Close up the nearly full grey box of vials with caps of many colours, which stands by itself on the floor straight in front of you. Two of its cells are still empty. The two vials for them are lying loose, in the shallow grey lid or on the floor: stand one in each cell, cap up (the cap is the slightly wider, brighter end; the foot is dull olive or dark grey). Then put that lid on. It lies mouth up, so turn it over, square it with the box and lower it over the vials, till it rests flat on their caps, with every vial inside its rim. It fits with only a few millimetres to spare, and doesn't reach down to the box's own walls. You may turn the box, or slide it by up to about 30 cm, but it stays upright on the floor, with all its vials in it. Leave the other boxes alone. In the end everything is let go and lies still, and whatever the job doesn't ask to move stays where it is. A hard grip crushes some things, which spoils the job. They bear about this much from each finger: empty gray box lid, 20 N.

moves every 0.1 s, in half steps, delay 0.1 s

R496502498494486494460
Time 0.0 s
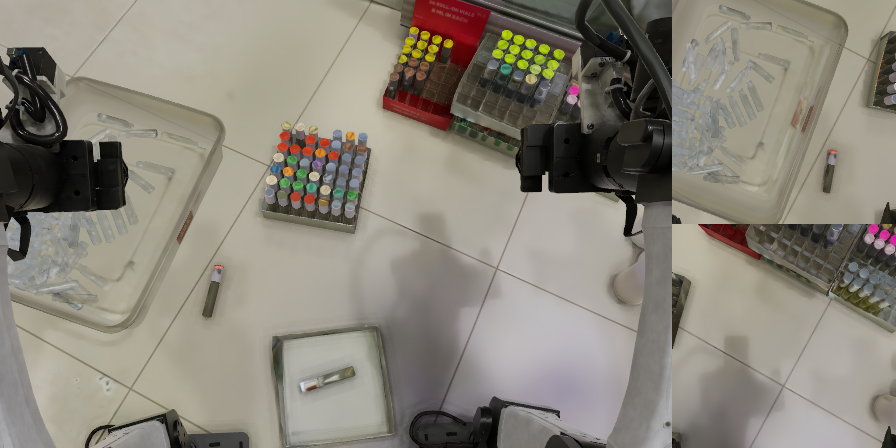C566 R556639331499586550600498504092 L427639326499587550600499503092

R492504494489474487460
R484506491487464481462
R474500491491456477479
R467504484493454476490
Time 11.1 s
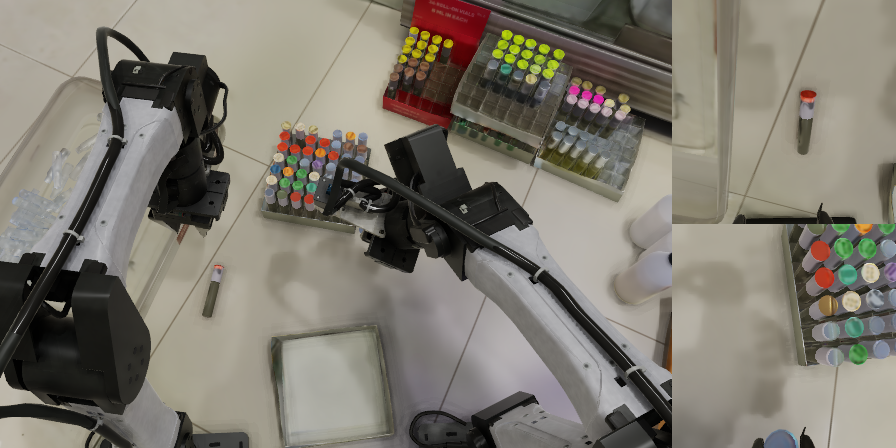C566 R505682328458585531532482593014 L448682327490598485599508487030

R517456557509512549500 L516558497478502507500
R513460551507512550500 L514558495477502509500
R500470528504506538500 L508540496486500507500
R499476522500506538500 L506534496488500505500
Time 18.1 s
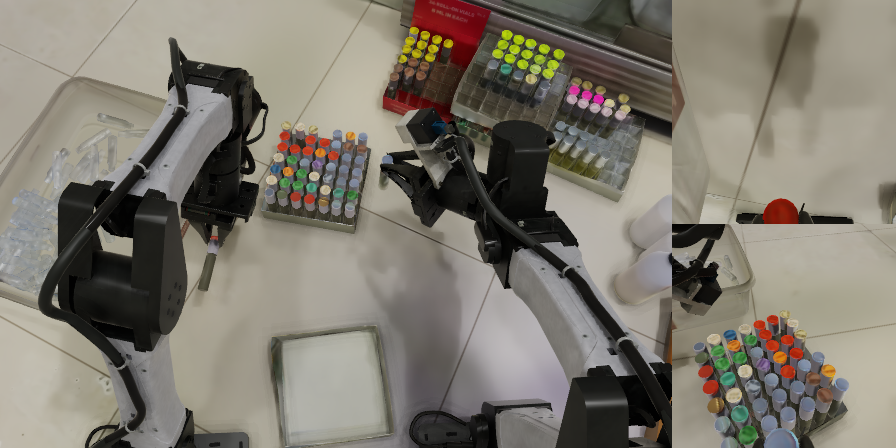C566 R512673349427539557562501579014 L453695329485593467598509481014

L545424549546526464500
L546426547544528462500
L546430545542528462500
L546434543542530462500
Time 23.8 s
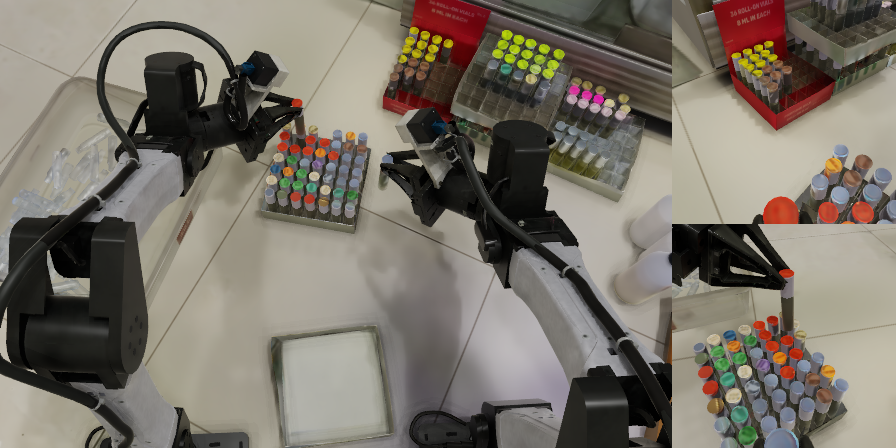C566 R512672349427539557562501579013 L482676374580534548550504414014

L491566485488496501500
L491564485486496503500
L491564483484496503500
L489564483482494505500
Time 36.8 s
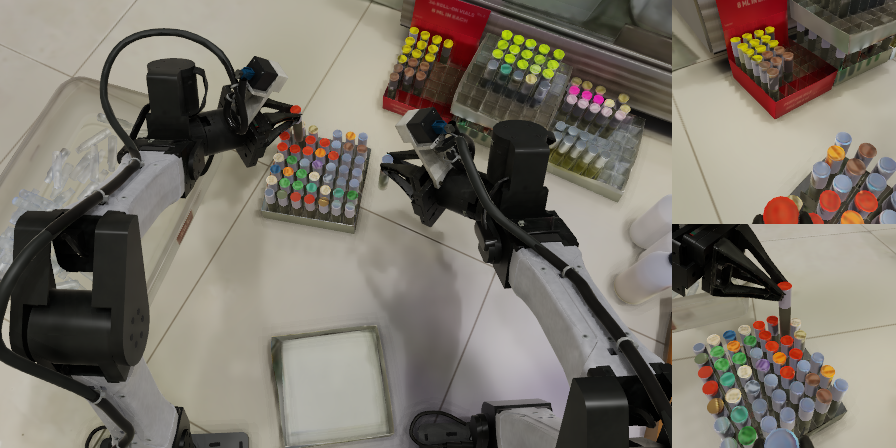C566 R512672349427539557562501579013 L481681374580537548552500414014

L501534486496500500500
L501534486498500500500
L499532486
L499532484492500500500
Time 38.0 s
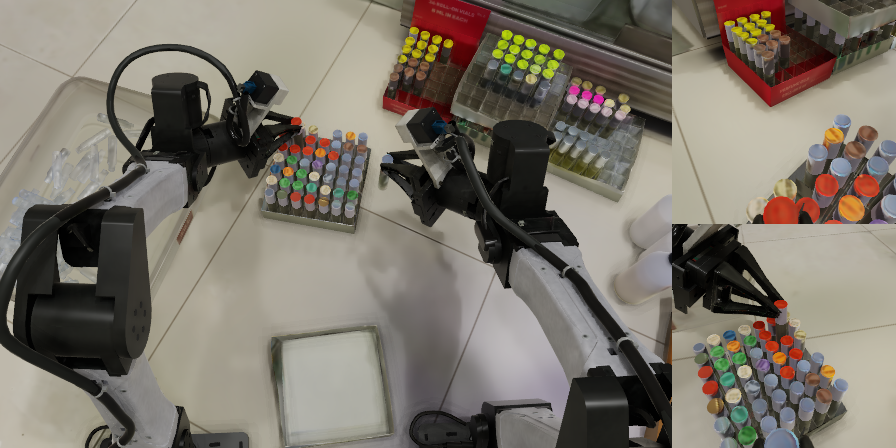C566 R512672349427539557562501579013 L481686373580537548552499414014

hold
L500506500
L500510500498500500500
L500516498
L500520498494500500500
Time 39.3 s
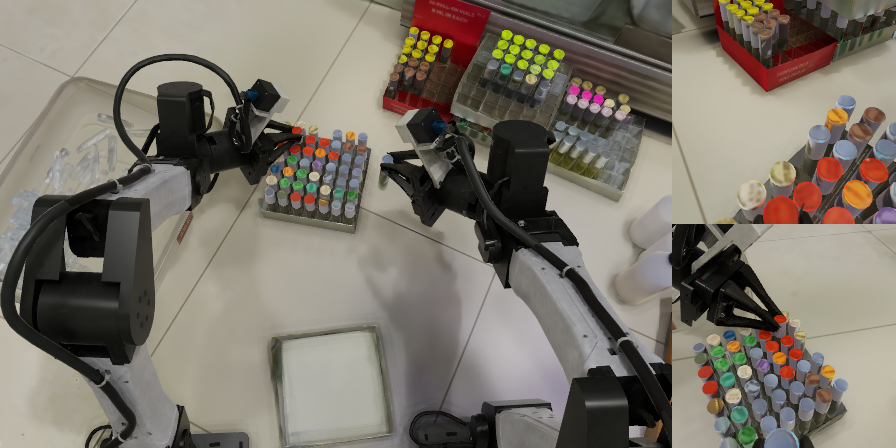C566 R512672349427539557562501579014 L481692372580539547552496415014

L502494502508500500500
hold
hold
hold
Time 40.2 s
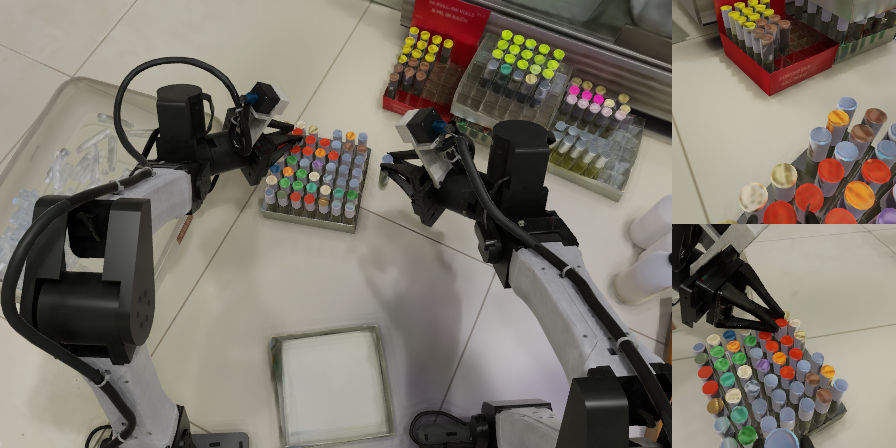C566 R512672349427539557562501579014 L481692372580537548552499415027

hold
hold
hold
R485488517500492500500 L500486504504500500500
R470476534500486500500 L502474508508502500500
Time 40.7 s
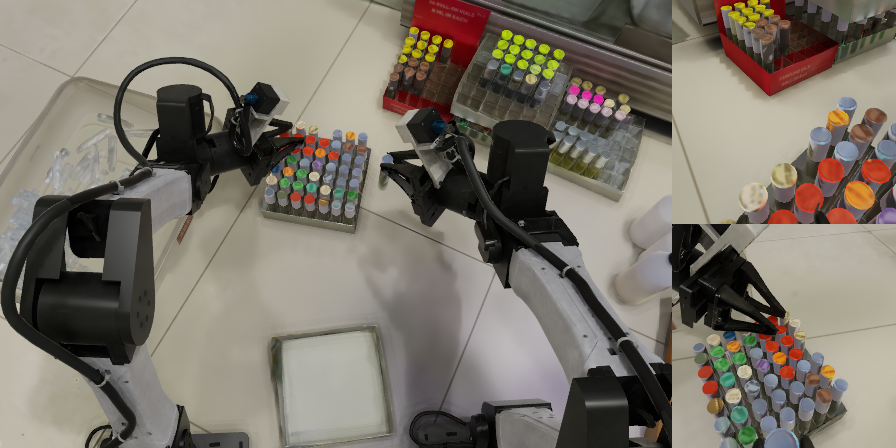C566 R512672349427539557562501579014 L481692372580537548552499415028

R453472554502480500500 L502456508508502500500
R443480559504478500500 L502438508508502498500
R448492541502480500500 L501428512512502499500
R448498539500482500500 L488414497514494499500
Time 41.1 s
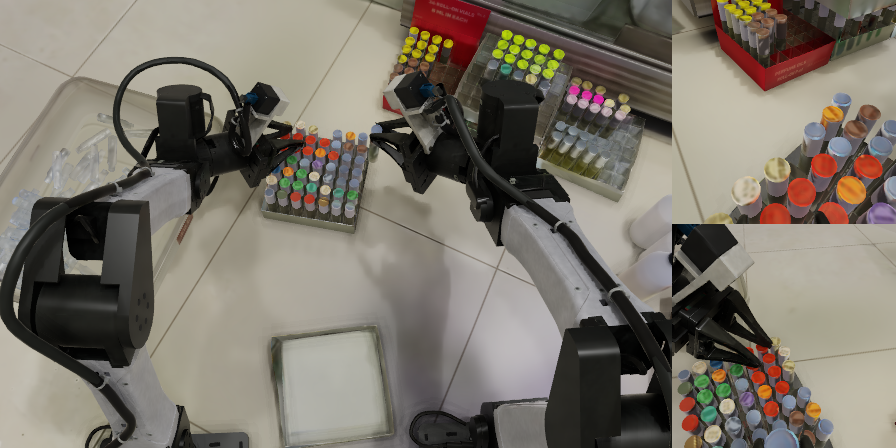C566 R506668359424539553557500582014 L481690371580538547552497415028

R446500543500482502500 L475408479510488501500
R450500539502484502500 L473422475508488500500
R454508532500484502500 L460444464504486500500
R456506530500484500500 L446468453498484500500
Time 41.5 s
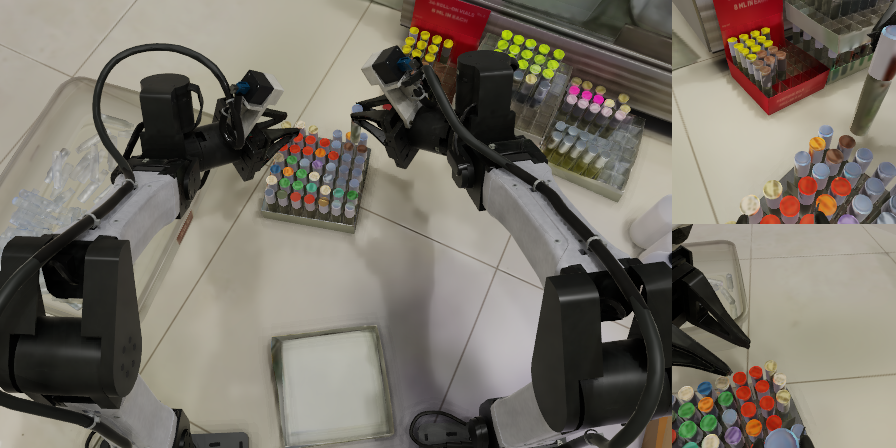C566 R501668366422538549553500585014 L480678368578536551554501416028

R454506532502484500500 L443474445496484500500
R457512526502484500500 L447468451500486500500
R463516520500486502500 L454472457502488500500
R467516516500486502500 L462480464502490502500
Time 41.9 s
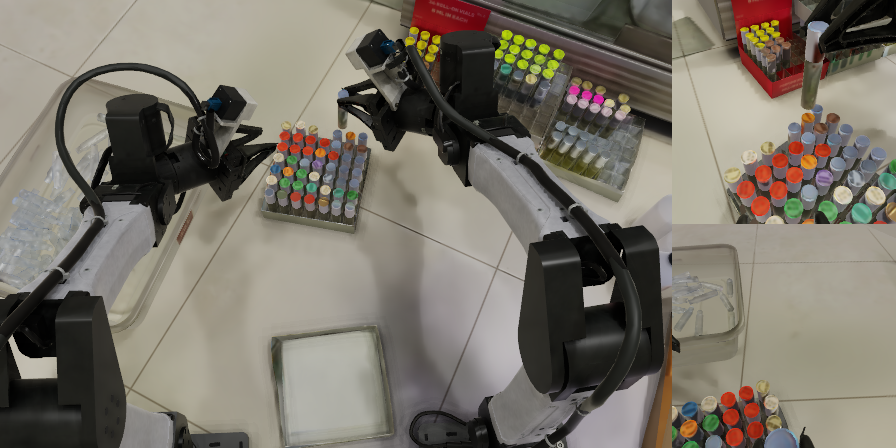C566 R497668372420538546549499587014 L472675359574537556561499421028

R469514512500488502500 L468484468500492502500
R474508505500490502500 L479488481
R476510501500490500500 L481488485504496502500
R478512503500490500500 L481492485504496502500
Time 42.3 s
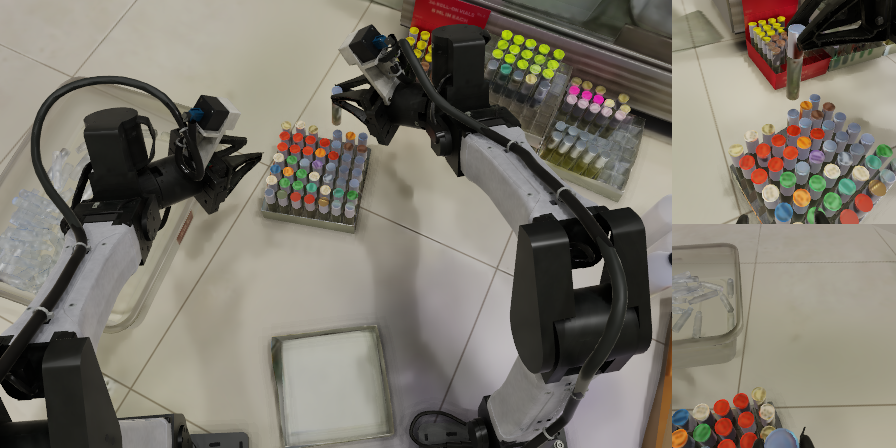C566 R495669374419538544547499588014 L468673354572538558564498423028

R478516503500490502500 L479492483504494502500
R478520501498490502500 L481490485504494502500
R478518501500490502500 L483490485504496502500
R476516501500490502500 L481492485502494502500
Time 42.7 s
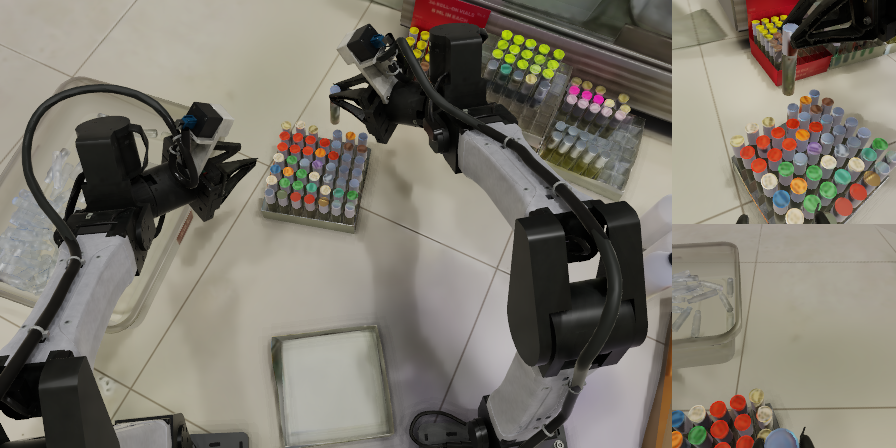C566 R494671375418538543547500588014 L466672352570538560566498425028

R476512501502490502500 L481494487502494502500
R478510499502492500500 L484494491
R480508499500492500500 L488496495
R482506499500492500500 L490496497
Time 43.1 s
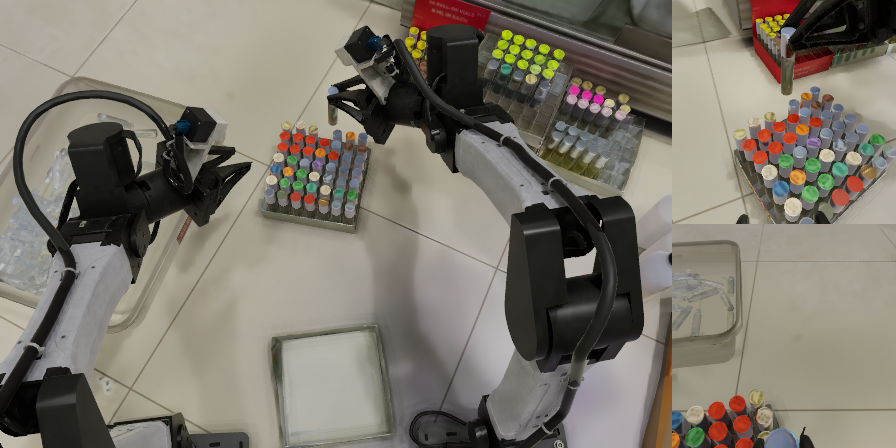C566 R493672375418538542546499589014 L464672350569539561567498426028

R484506499500492502500 L492496498
R484510497500492502500 L492496498
R486512495498494500500 L492496500
R490504497 L494496500
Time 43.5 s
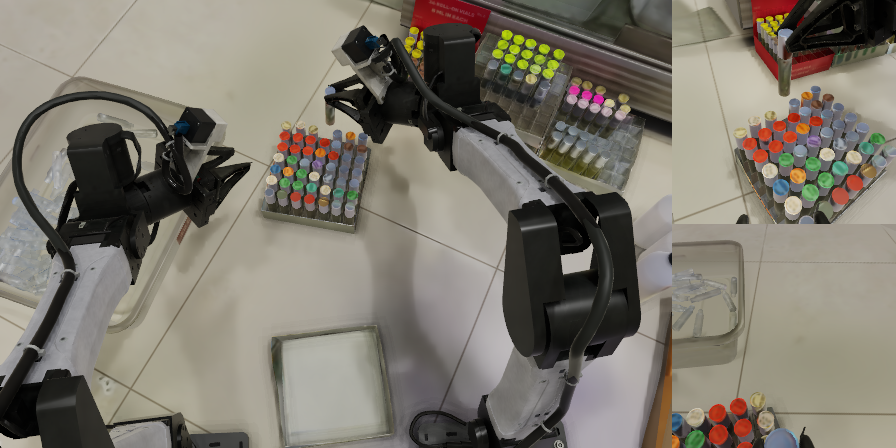C566 R492672375417538541544500590014 L464672350569539562567498426028

R496498500 L496500500
hold
hold
hold
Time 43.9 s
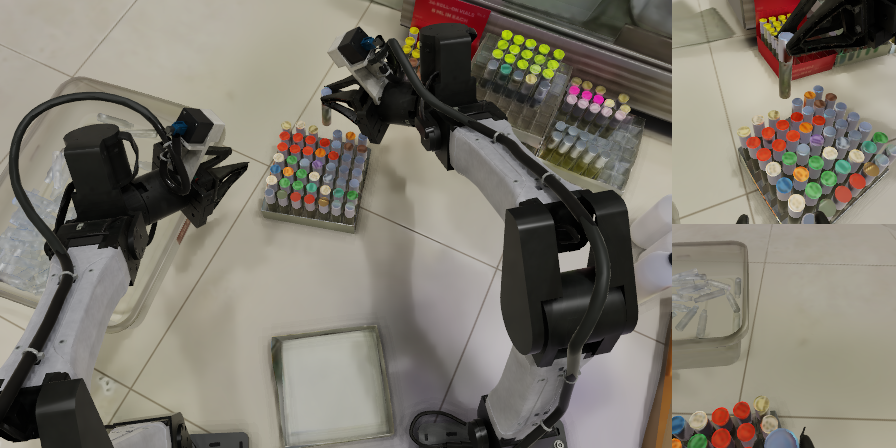C566 R491672375416538540543499590014 L463671350568539562568499427028

hold
hold
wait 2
R498522500498500502500
R494538498494500502500
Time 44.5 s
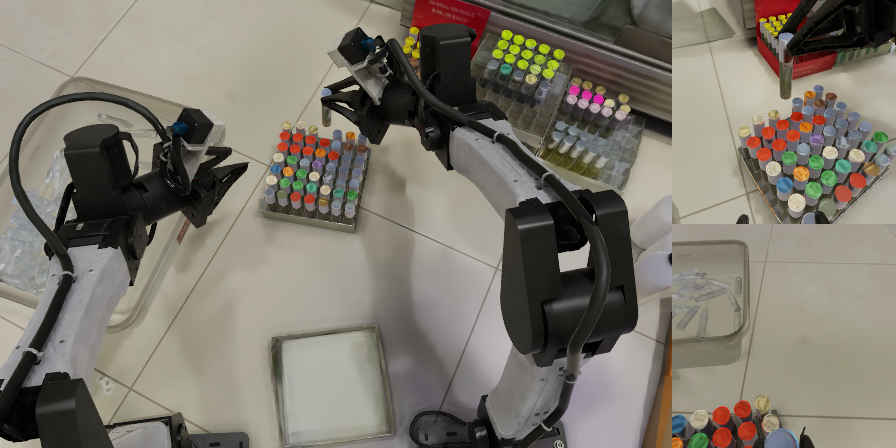C566 R491672375416538540543499590014 L463672350568539562568499426028

R494542496492500502500
R497550490490500499500
R499550486492500500500
R499548486492500500500
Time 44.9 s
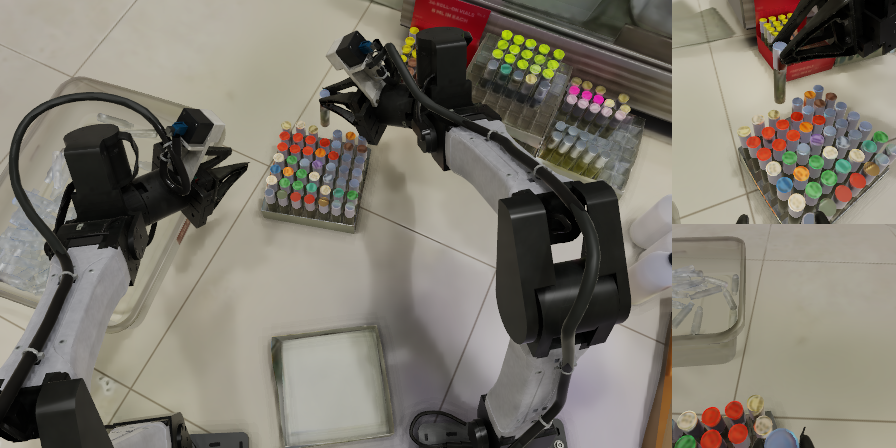C566 R490676377416537540542498591014 L463672350568539562568499426028

R501548484490500499500
R499544486492500502500
R499542486492500502500
R501542484492502500500
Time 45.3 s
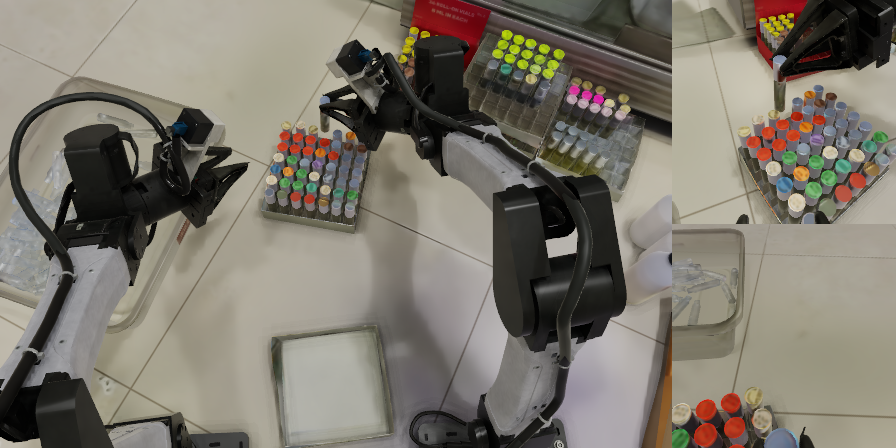C566 R490680377416537540542498591014 L463672350568539562568499426028

R501536482490502499500
R501536484492502500500
R501538488496502502500
R501538488494502502500
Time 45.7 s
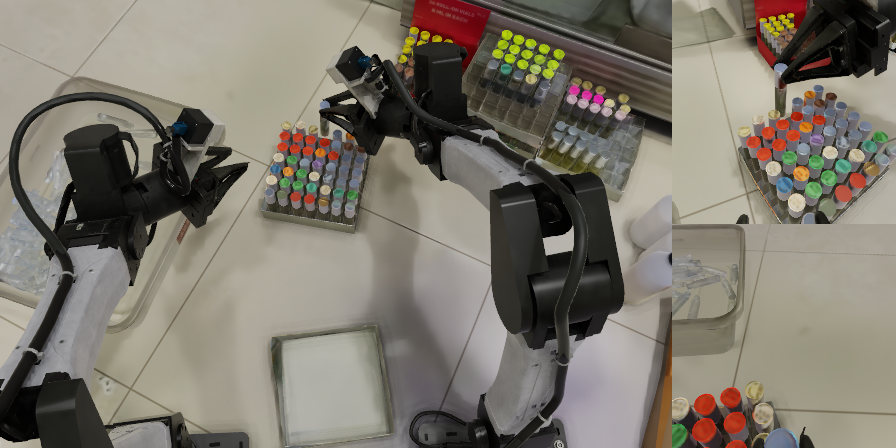C566 R490682377416536540542497591014 L463672350568539562568499426028

R501536484490502499500
R501528484490502499500
R501522486492502500500
R501522486492502500500
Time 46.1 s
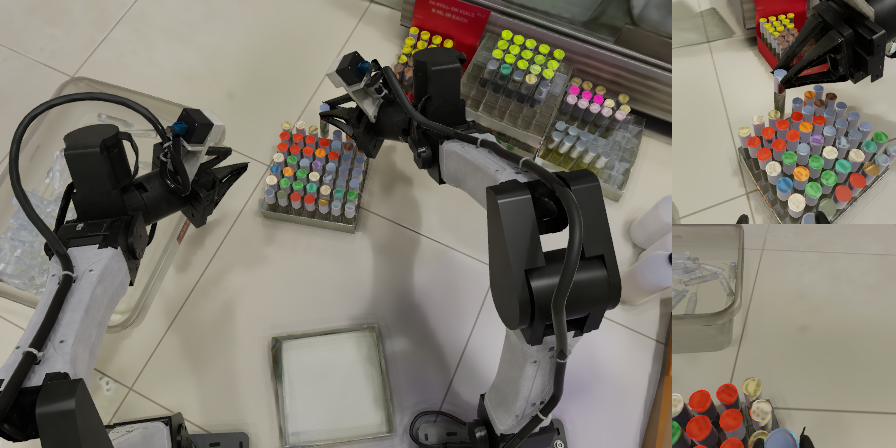C566 R490684377416536540542497591014 L463672350568539562568499426028

R501522486492502500500
R501516490492502500500
R502508496
hold
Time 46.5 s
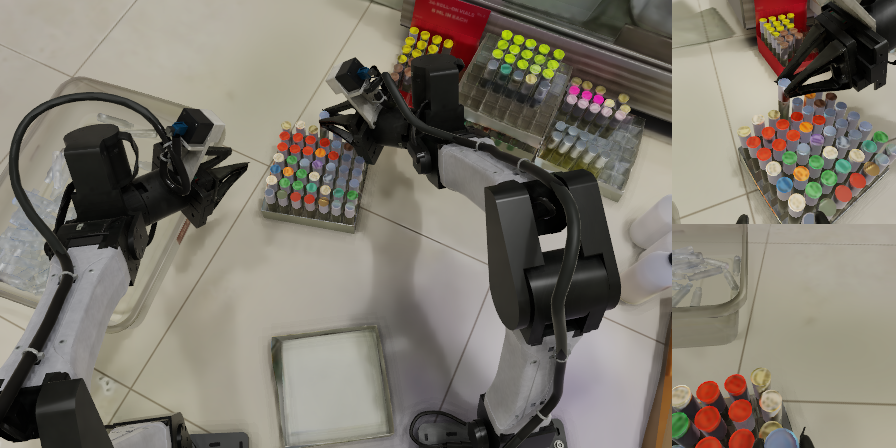C566 R490686375416537539542500591014 L463672350568539562568499426028

hold
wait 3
R502506500
R502512500
R500516502498500500500
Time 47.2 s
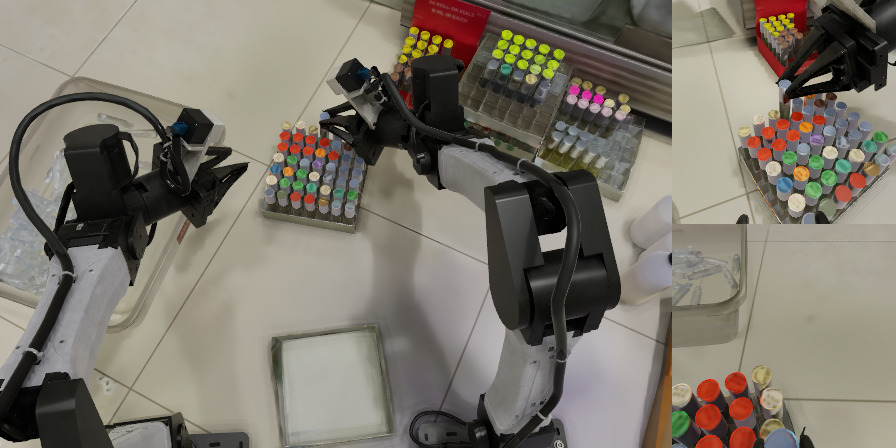C566 R490687375416538539543501590014 L463672350568539562568499426028

R500518504
R500520504496500500500
R500518502
R500518502
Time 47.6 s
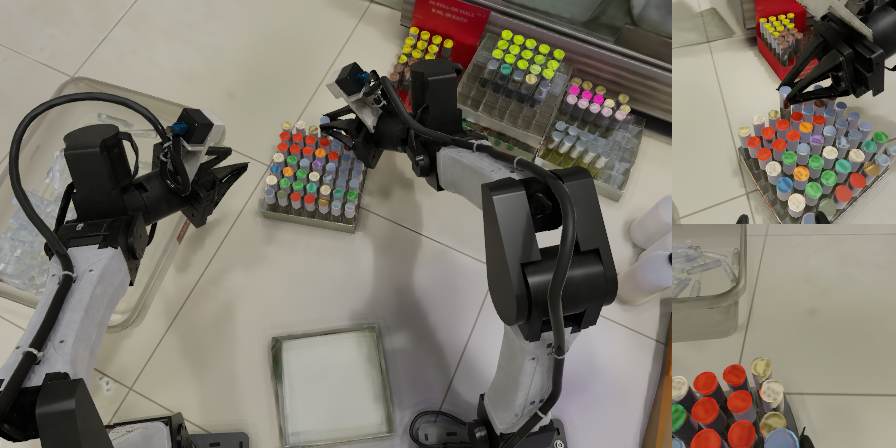C566 R490689375416539538543503590014 L463672350568539562568499426028

R500520502496500500500
R500520500
R502516498
R502514496502500500500
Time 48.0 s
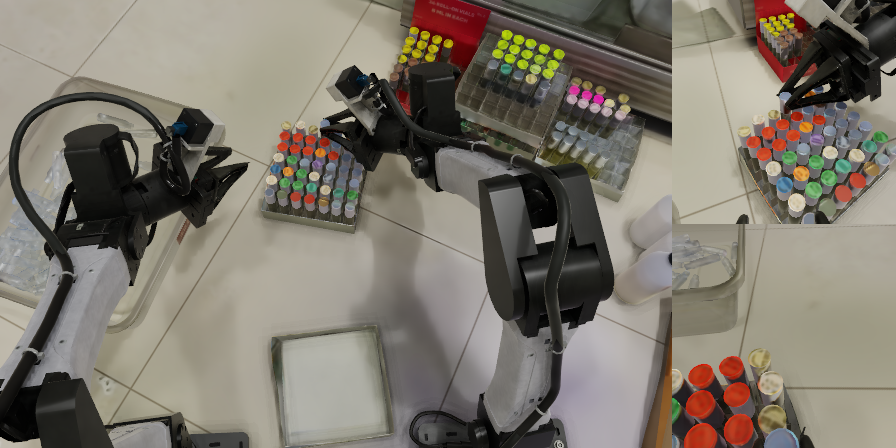C566 R490691375417540538543504590014 L463672350568539562568499426028

R500506498506498500500
R500498498506498502500
R500496500506498502500
hold
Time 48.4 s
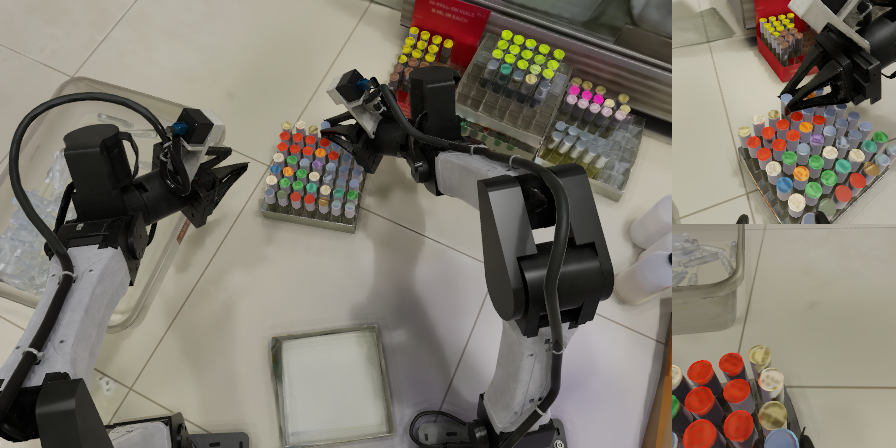C566 R491692374417539539543502590014 L463672350568539562568499426028

hold
R500496500
hold
hold
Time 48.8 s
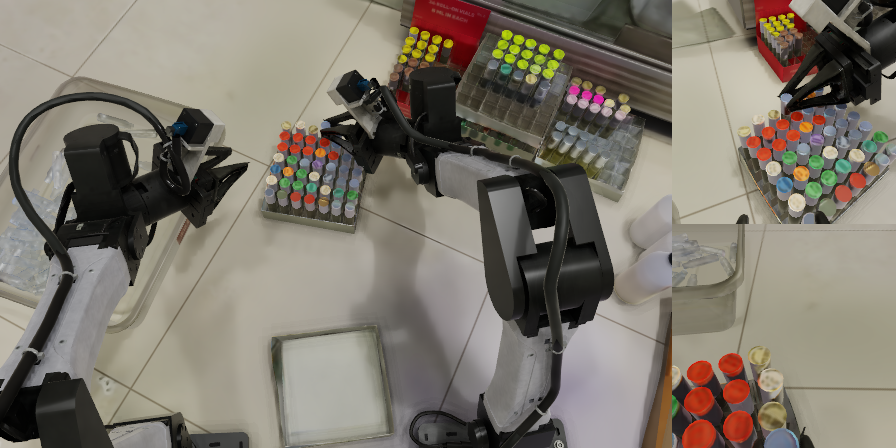C566 R491692374416538540543501590014 L463672350568539562568499426028

hold
hold
hold
hold
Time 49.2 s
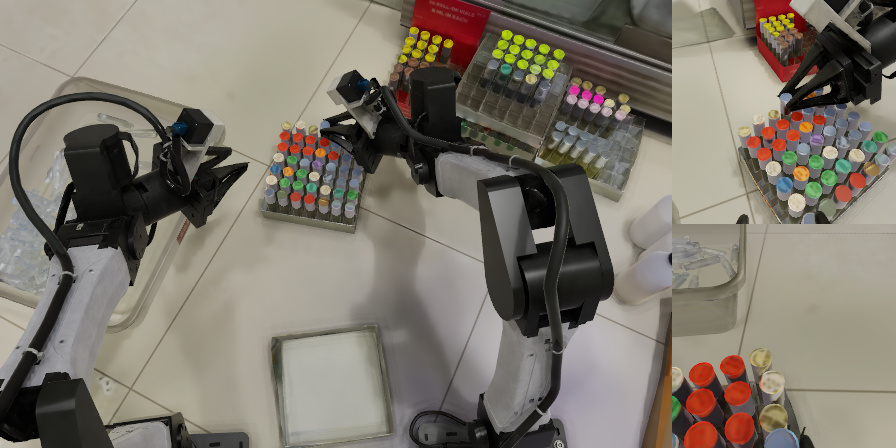C566 R490691374416538539543501590014 L463672350568539562568499426028

hold
hold
R500502500500500500515
R500502500500500500515
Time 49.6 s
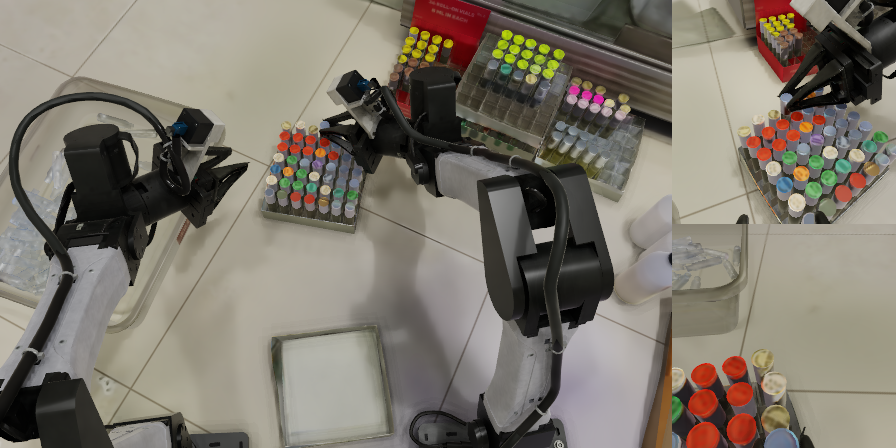C566 R490691374416537539542501591019 L463672350568539562568499426028

R500502500500500498509
hold
hold
hold
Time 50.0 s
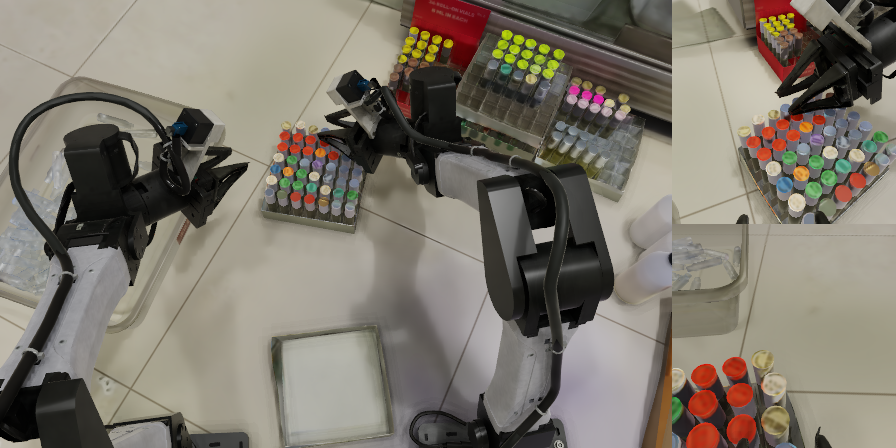C566 R490691374416537539542501591028 L463672350568539562568499426028

R500490504502500500500
R498476508506500502500
R498456508506500502500
R498436508506500502500
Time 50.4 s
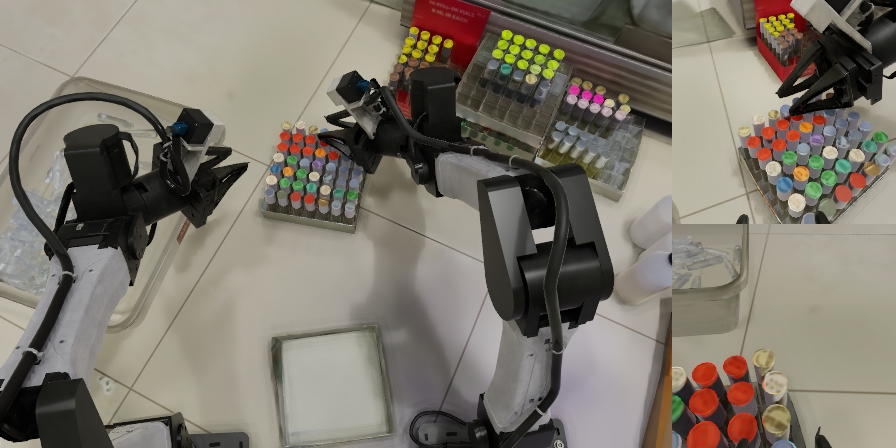C566 R490692374416538538542501591028 L463672350568539562568499426028

R498424498507494488511
R498406492509486476511
R499404476518482469505
R496408466528478465500
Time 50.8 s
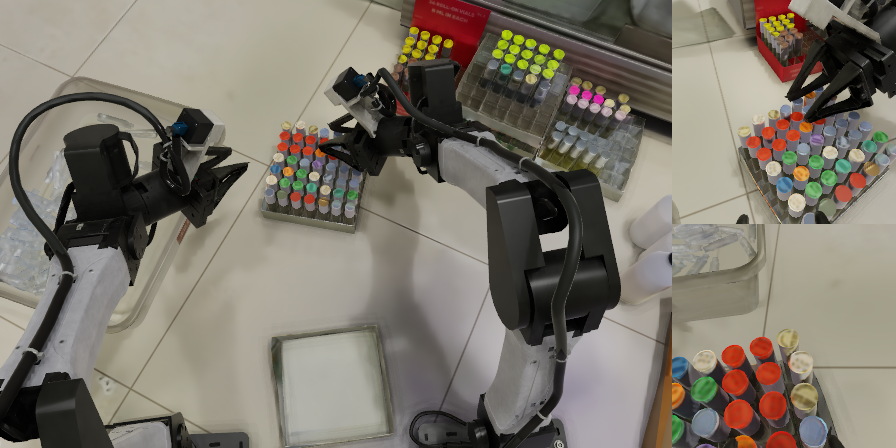C566 R491689368419551527538510592038 L463672350568539562568499426028

R495428448528478467500
R499442444528478467500
R501452452523484473500
R503462448521486475500
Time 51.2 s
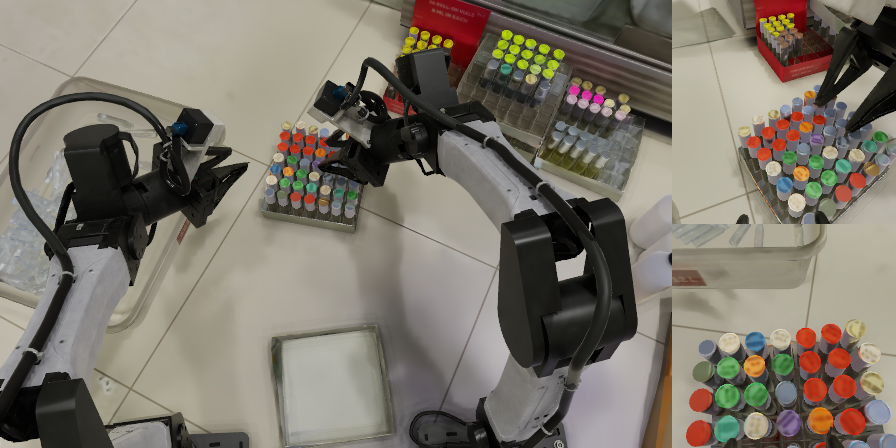C566 R491685357424563519528504596038 L463672350568539562568499426028

R505474438515486475500
R506486428511488475500
R506492426511488475500
R508498424509488474500
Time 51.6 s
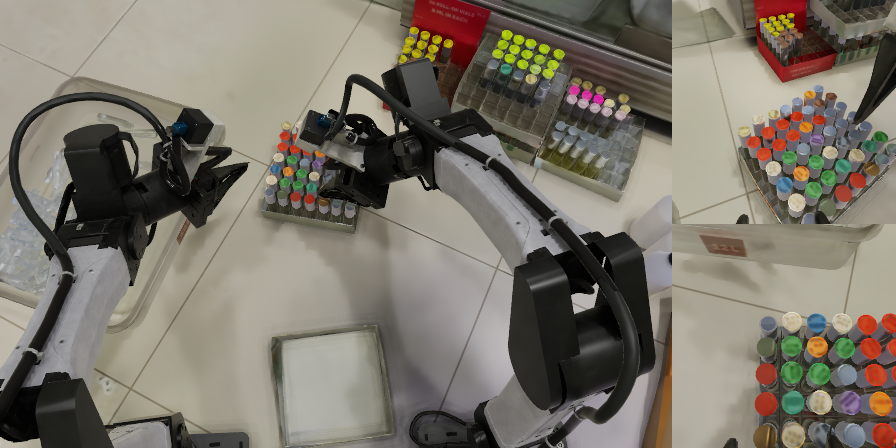C566 R491684345432572514519499598038 L463672350568539562568499426028

R510498426507490474500
R508502428507490474500
R508504426507490474500
R510508428507490474500
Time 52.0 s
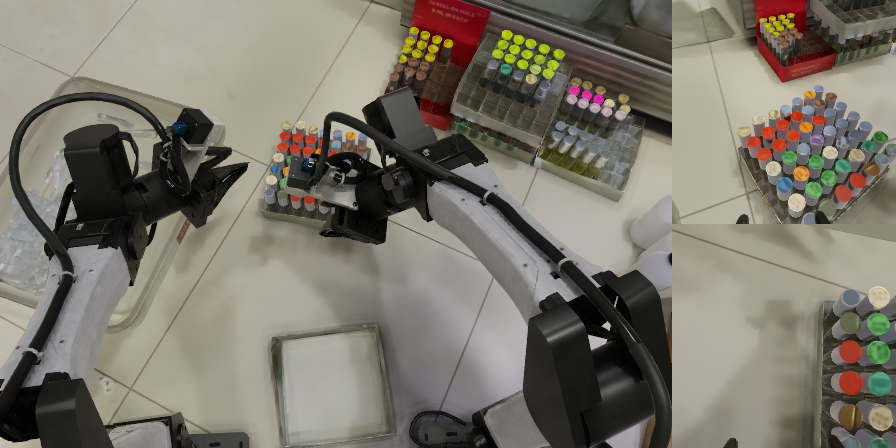C566 R491686331441580508511499599038 L463672350568539562568499426028

R512510429505490474500
R512512429505492474500
R512514435505492474500
R511516437503492474500
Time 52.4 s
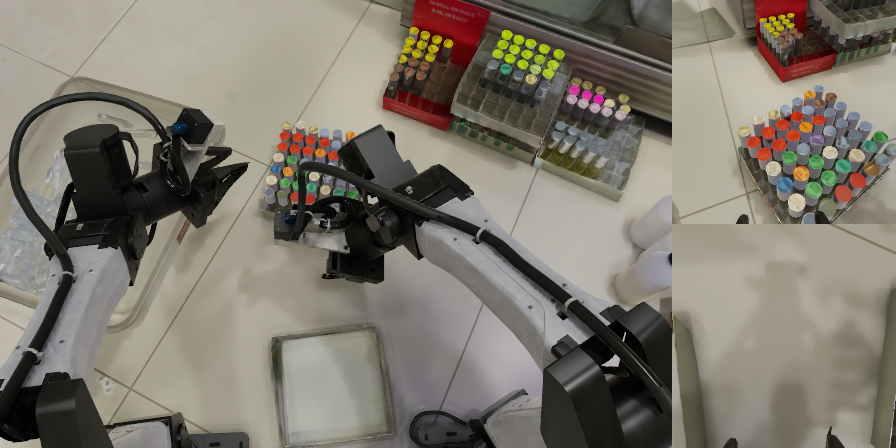C566 R491690317452588502501499600038 L463672350568539562568499426028

R513518445503494474500
R512514455503498476500
R512512467505500478500
R509510474505500480500
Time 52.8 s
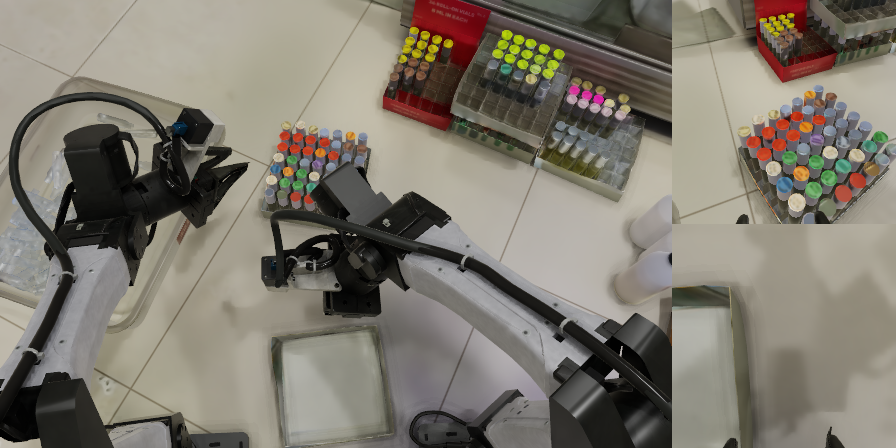C566 R492694305465594497493501600038 L463672350568539562568499426028

R509508478505500482500
R509506484503500486500
R508504492503502490500
R508508496502504492500
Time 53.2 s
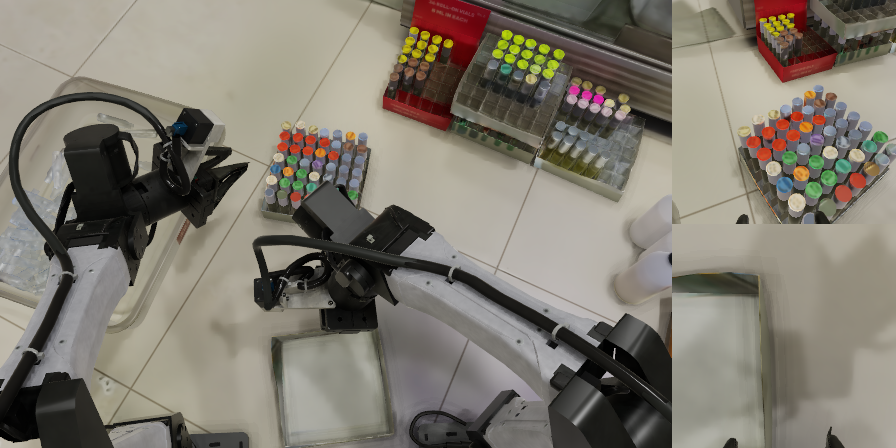C566 R493696302472596496490501599038 L463672350568539562568499426028

R506512494502504494500
R506516492502504494500
R504516494502504494500
R502514496502504496500
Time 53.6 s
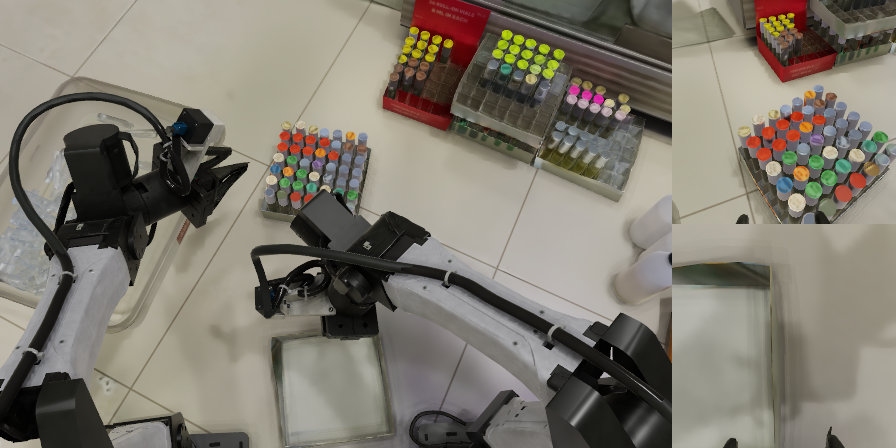C566 R494698300474597495489502599038 L463672350568539562568499426028

R502508500504504498500
R502504502504504498500
R502500504
R500498506
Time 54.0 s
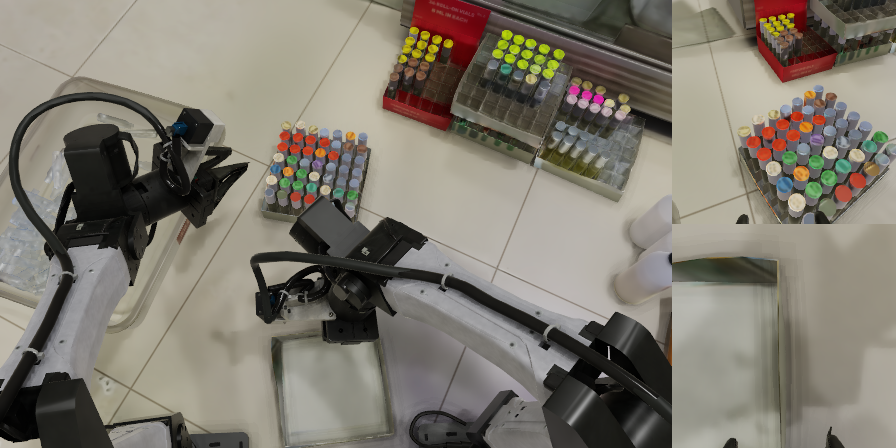C566 R494699299475597495489502599038 L463672350568539562568499426028

R500498506
R500498506
hold
hold
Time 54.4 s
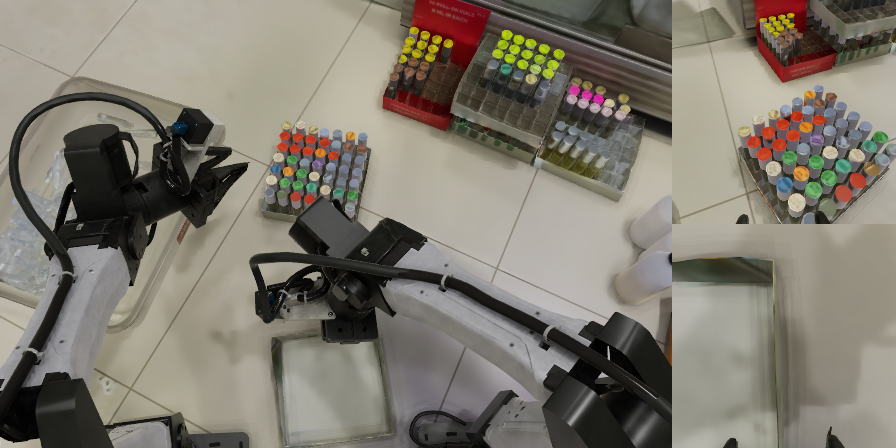C566 R494699300476597497490501600038 L463672350568539562568499426028

hold
hold
hold
R494516494
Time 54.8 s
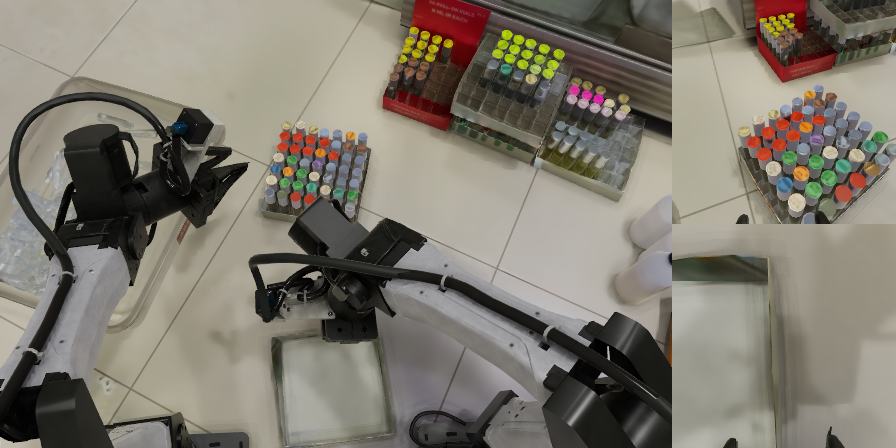C566 R494699300476597497491501600038 L463672350568539562568499426028

R491532487500498500500
R495532486
R499532490
R498534494
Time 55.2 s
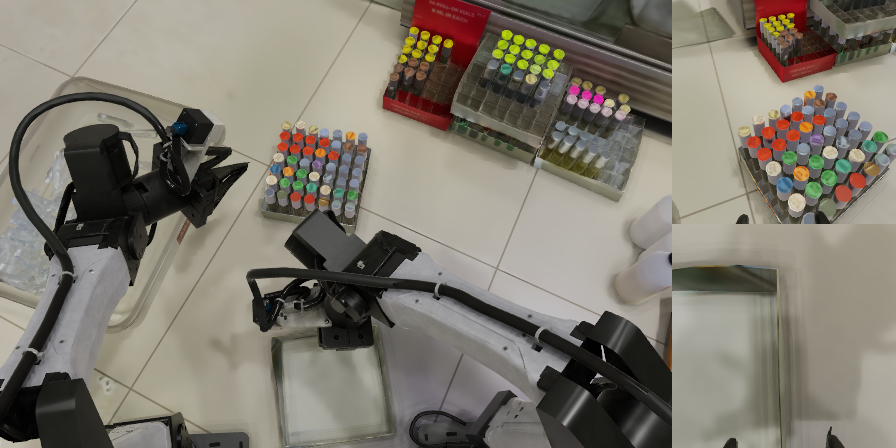C566 R492703299474597499490499599038 L463672350568539562568499426028

R500536492
R502530492
R502526494
R502524496
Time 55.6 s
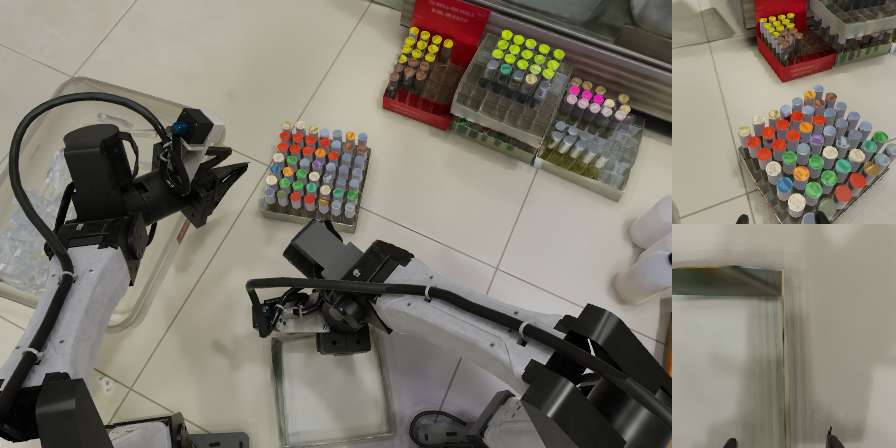C566 R492707298475597498490499600038 L463672350568539562568499426028

R502526496
R502526496
R504522496
R504516496
